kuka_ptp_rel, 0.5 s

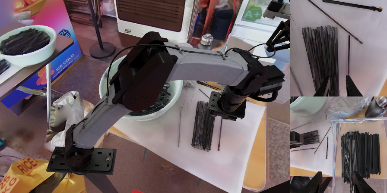R joints 17 100 97 -72 -30 -43, 333 -214 221, 8 54 -84, 90 -40 -18, 50. L joints -75 132 114 -65 -10 -56, 153 -53 66, 19 -6 -98, -31 -95 0, 28. Camera -185 172 574, 63 5 -78, 5 -100 -3

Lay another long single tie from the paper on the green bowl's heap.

R: GRIP(50.3)
L: PTP_REL {A1 -0.62, A2 3.61, A3 3.55, A4 -0.37, A5 0.36, A6 -0.79}
L: GRIP(28.2)
